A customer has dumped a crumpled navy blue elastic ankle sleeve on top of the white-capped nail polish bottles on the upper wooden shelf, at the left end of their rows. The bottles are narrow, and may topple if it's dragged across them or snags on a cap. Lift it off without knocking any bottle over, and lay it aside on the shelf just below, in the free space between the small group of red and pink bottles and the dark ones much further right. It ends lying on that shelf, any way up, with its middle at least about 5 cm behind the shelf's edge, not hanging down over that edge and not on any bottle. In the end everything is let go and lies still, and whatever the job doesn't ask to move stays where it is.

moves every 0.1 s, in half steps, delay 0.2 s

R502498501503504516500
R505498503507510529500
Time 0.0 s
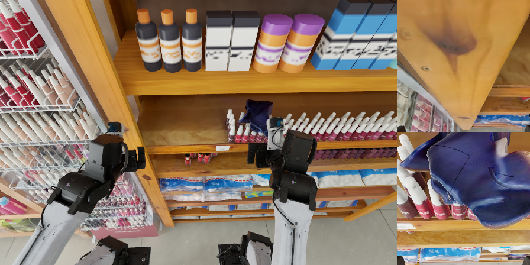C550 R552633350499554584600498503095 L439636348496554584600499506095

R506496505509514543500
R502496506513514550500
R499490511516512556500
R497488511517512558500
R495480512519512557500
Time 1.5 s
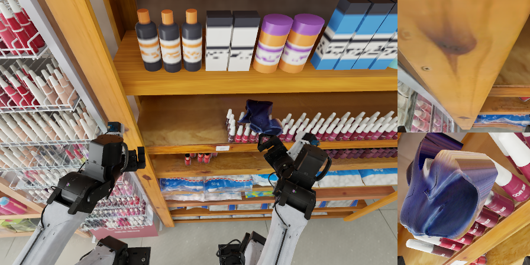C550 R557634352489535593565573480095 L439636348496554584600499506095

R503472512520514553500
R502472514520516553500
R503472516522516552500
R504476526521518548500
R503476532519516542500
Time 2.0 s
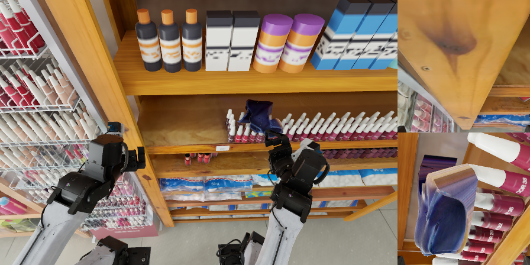C550 R559634354491523597531593481095 L439636348496554584600499506095

R504474534517516537500
R509474522515514523500
R510482520511512517500
R510486518510510512500
R506488521510508512500
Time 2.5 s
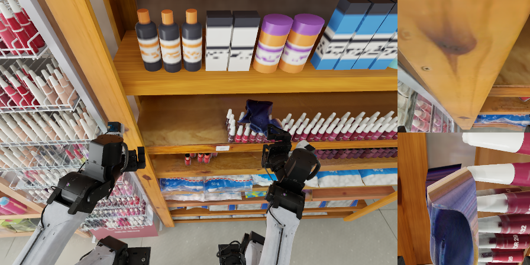C550 R557632359493515599508599486095 L439636348496554584600499506095

R504490522509506510500
R504490520509506510500
R503490516509506508500
R503490510507506504500
R504488505508504500500
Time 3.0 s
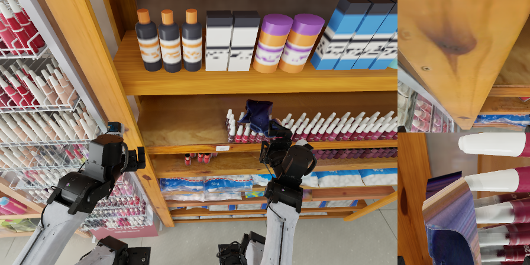C550 R558632363496513599498599487095 L439636348496554584600499506095

R505488503508504498500
R502492501506502498500
R502494501
R501494502
R501494502
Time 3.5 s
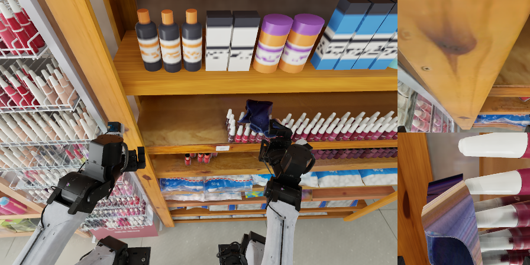C550 R558632364497512599496599488095 L439636348496554584600499506095

R501496502
hold
hold
hold
hold
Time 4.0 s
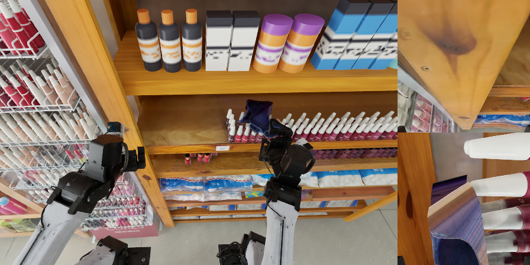C550 R559631364498510600497599490095 L439636348496554584600499506095

R500502500500500500460
R500502500500500500460
R499500498500500500460
R499500498500500500460
R500500500500500500460
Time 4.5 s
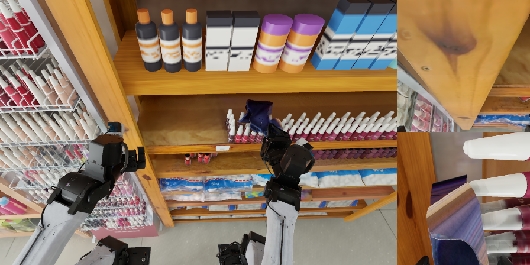C550 R559631364498510600497599490051 L439636348496554584600499506095

R499502498498500501472
R499508498496500501483
R499508498496500501483
R499508498496500501483
R498488501500500506490
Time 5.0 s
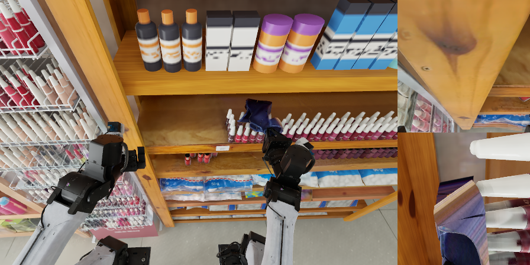C550 R559630364498508600498600492017 L439636348496554584600499506095

R496468501504500513490
R492446509506500515490
R487426514510500512490
R482408524516500506490
R481402528520502503490
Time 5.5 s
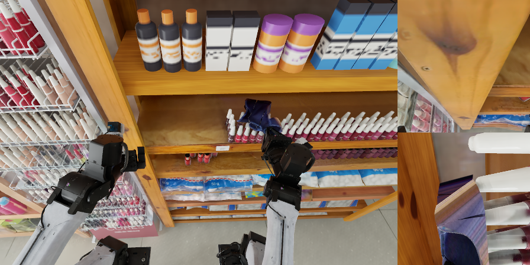C550 R558628364497509600492599491017 L439636348496554584600499506095

R486398529522504498490
R491392528524506495490
R499392517525506493490
R503396510524506491490
R505420503521504492490
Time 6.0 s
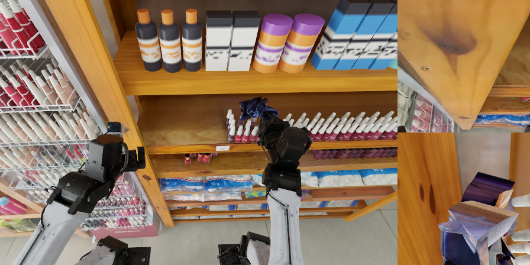C550 R553615371496503600491600497017 L439636348496554584600499506095

R504442499517504493490
R502458499513502494490
R501462498513502494490
R499462498513500494490
R499462498513500494490
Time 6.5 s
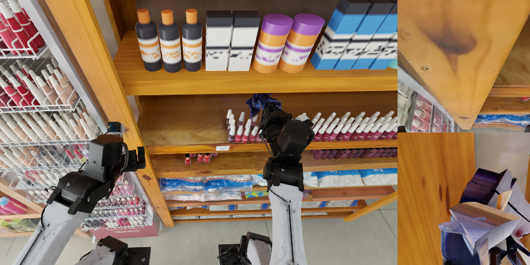C550 R553609372498498600492600502017 L439636348496554584600499506095

R499464498513500494490
R499468498511500495490
R499478498508500498490
R499488498
hold
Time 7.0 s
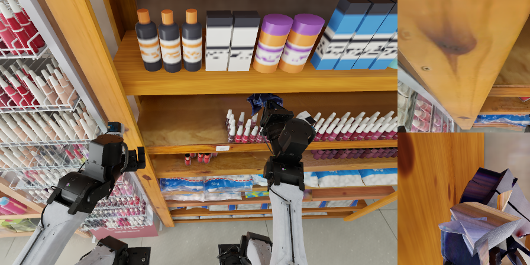C550 R553605372498494600494600506017 L439636348496554584600499506095

hold
R500504500
R500504500
R500504500
R500504500
R500504500
R501504502
R500504500
R500504500
R500504500
R500504500
R500504500
R500504500
R501504502
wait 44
R508498477501502496490
R517496453500504492490
R525494428499506490490
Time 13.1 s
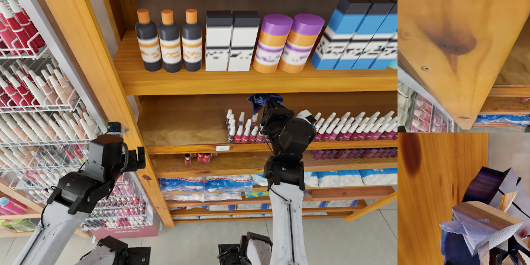C550 R553604372498493600494600507016 L439636348496554584600499506095

R528490412499506490490
R524498412495504491490
R521516417488502495490
R520530421482502497490
R514536433481500499490
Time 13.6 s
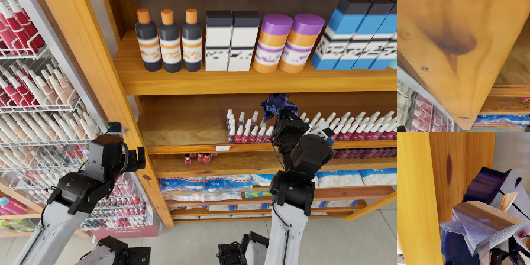C550 R560601357505490599499599510016 L439636348496554584600499506095

R511546438480500502490
R511554438478498502490
R514576448476498503490
R506590458476494505490
R497598468476490505490
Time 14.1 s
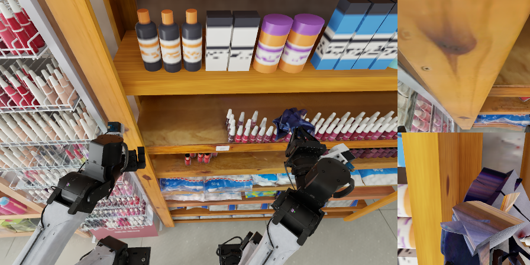C550 R568605341514497599501600503015 L439636348496554584600499506095

R488566481484488503490
R490564486487490500490
R491570492489490499490
R498586492487494500490
R500566494489496499490
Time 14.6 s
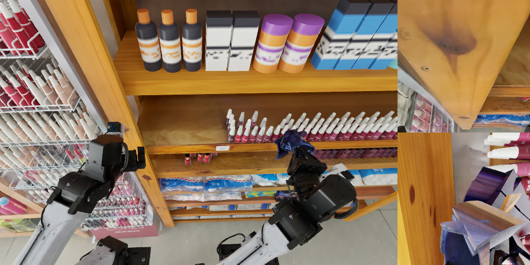C550 R571618336515508599498600492015 L439636348496554584600499506095

R499562496491496497490
R501566496490496495490
R503582497490496495490
R503562497493496496490
R504556499496496493490
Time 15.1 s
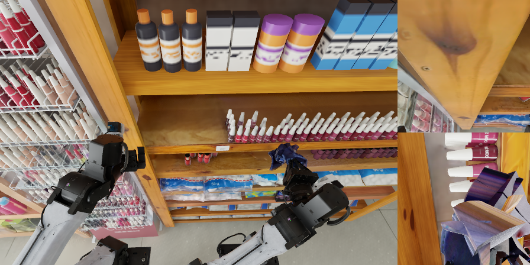C550 R572636336513517598495598483015 L439636348496554584600499506095

R506556500499496490490
R509570502502496491490
R510570514503498491490
R511558524507498488490
R517542535508500485490
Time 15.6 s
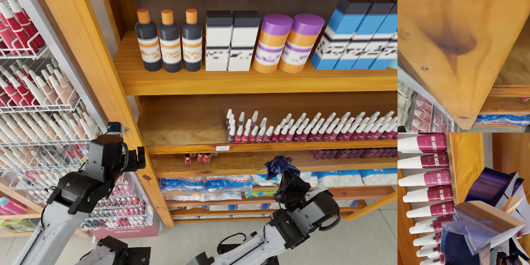C550 R574654336512523597492597478015 L439636348496554584600499506095

R520534540509504487490
R525522541511506486490
R526512540513508486490
R526500538515510487490
R522494539517510487490
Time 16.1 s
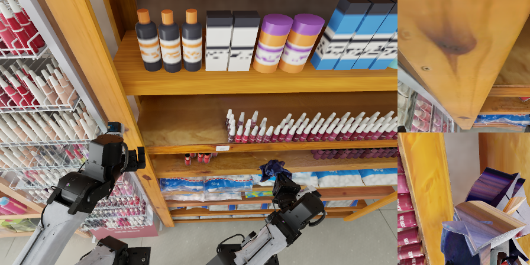C550 R574668342509524597493597477015 L439636348496554584600499506095

R520488540519510486490
R520486540519508486490
R521484542519508486490
R519482544519508486490
R516480556519508486490
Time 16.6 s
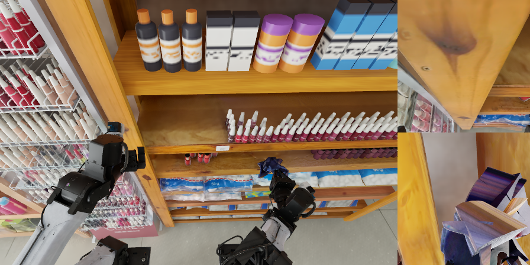C550 R576675350510522597493597479015 L439636348496554584600499506095

R517480566519508486490
R517478578519508488490
R523468591521508486490
R524460574521510487490
R522462573520510490490
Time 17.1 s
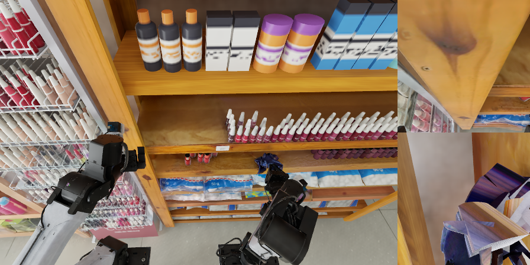C550 R575682361510521597494598480015 L439636348496554584600499506095

R518468576519510492490
R515480579515508494490
R513488573513508494490
R515498544507508496490
R513506521503508497490
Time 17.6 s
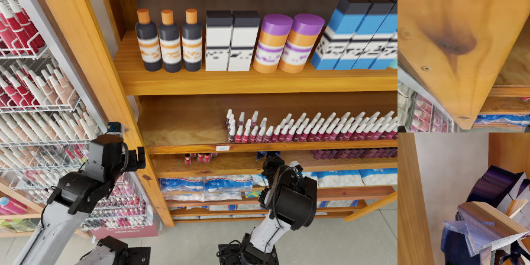C550 R576681375511514598497599486015 L439636348496554584600499506095

R512514505499506498490
R509520502496504499490
R508528498494504500490
R507532494491504498490
R506540492487502500490
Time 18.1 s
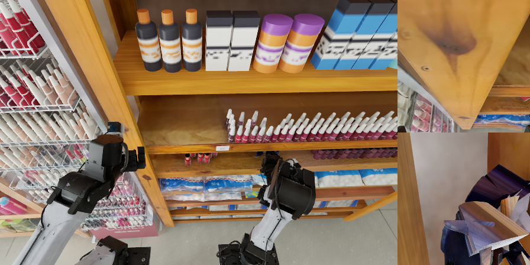C550 R577683379514514598498599486014 L439636348496554584600499506095

R505548488484502501490
R502558487478502502490
R500570487474502504490
R502568487474502504490
R502574487473502506490
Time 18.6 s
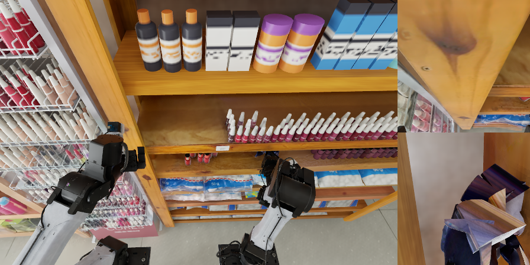C550 R577685379514515598499599485014 L439636348496554584600499506095

R500576487473500506490
R501564489476500505490
R502548491482502501490
R505538494484502501490
R505536496485502500490
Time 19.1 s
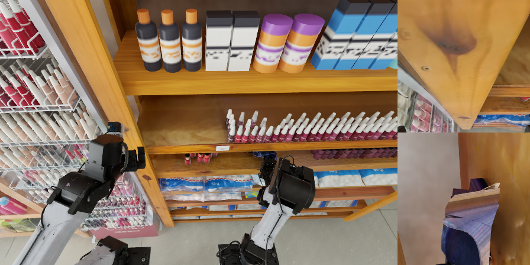C550 R576693378513526596496597475014 L439636348496554584600499506095

R505538496485502500490
R506536498485502500490
R508530500487502500490
R509520502491502498490
R509516502493502498490
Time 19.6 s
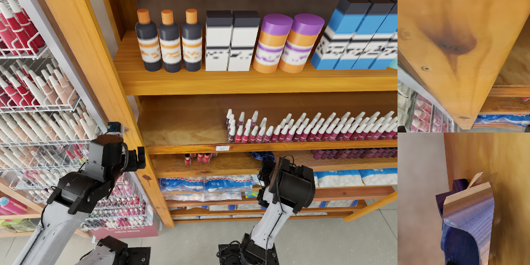C550 R576698377513532594495595468014 L439636348496554584600499506095

R509512502
R507512502
R507512504
R507510502
R506506500
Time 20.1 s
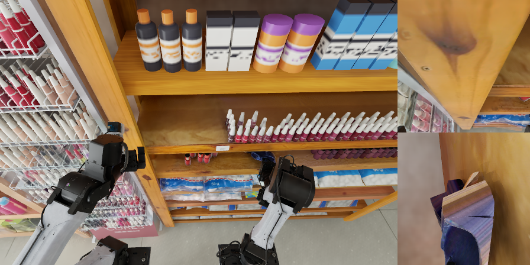C550 R576699377512534593496594466013 L439636348496554584600499506095

R504504499
hold
hold
hold
hold
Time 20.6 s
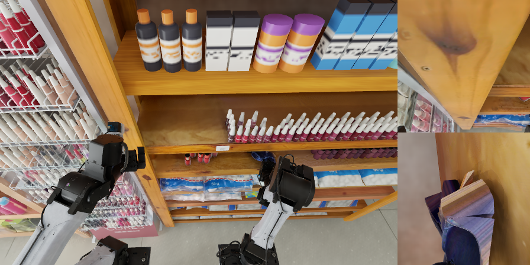C550 R577700377513536592496593465012 L439636348496554584600499506095

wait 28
R498498501501500502524
R498498501501500502524
R498500501500500500519
hold
hold
hold
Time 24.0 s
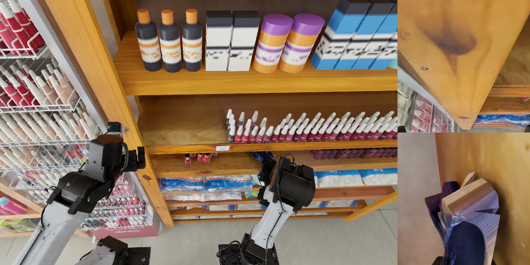C550 R577700377514536592496593465033 L439636348496554584600499506095

R496496480
R496492457
R493486435
R494470431
R494466458507496496500
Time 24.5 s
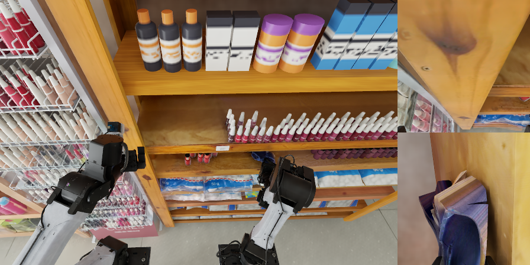C550 R577702373514538591494593463033 L439636348496554584600499506095

R491468463503494497532
R489478464499494498532
R487482456496494499517
R486490460494494500500
R485500465490494501500
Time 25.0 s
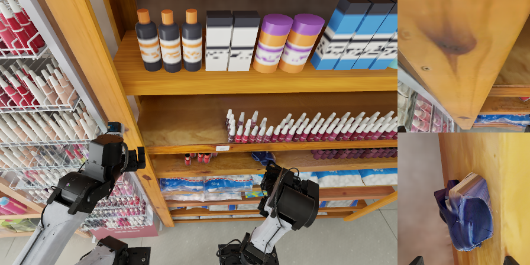C550 R577696365516535592494594465064 L439636348496554584600499506095

R485508469488494503500
R485510471488494503500
R486510473488494503500
R486510473488494503500
R486508473490494503500
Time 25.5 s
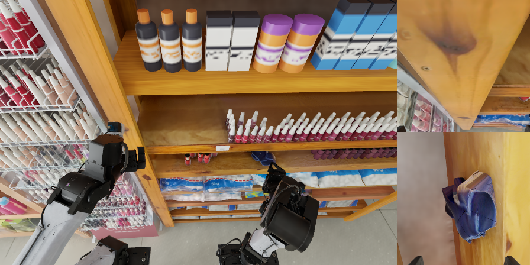C550 R577692359516535592495593465065 L439636348496554584600499506095

R487512477490494503500
R486516481491496505500
R485516486493496504500
R486514489494496502500
R487510491
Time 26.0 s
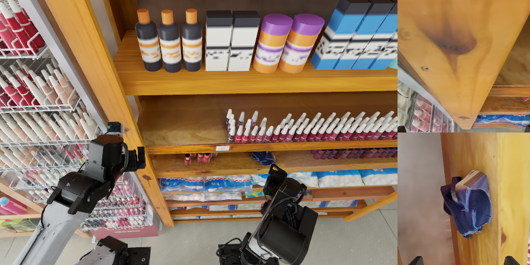C550 R577691357516538591495593463065 L439636348496554584600499506095

R489506493
R489506493
R493502496
R495502497
hold
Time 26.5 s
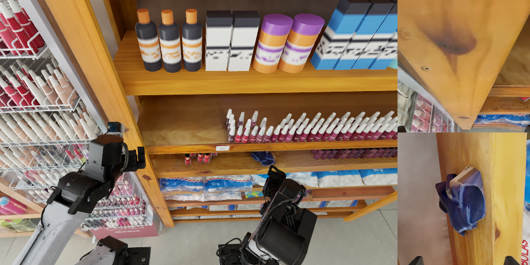C550 R576692356515540591495592461065 L439636348496554584600499506095

hold
hold
hold
hold
hold
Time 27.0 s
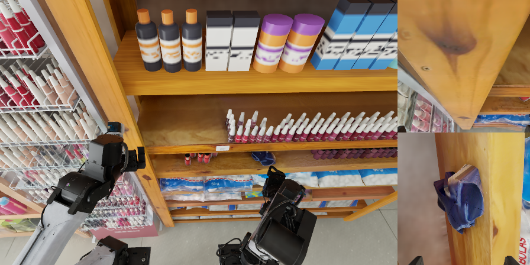C550 R575692356514540590495592460065 L439636348496554584600499506095

hold
hold
hold
hold
hold
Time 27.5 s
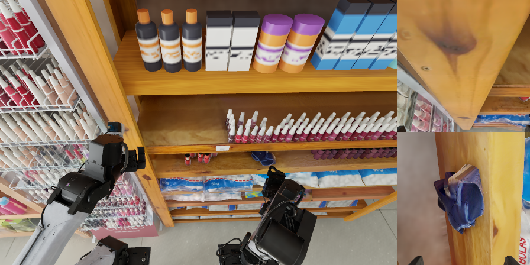C550 R575692355514540591495592460065 L439636348496554584600499506095

hold
hold
hold
hold
hold
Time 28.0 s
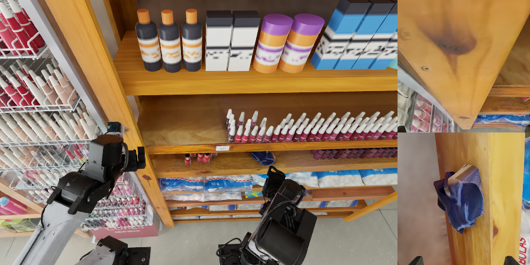C550 R575692355514540591495592460065 L439636348496554584600499506095

done
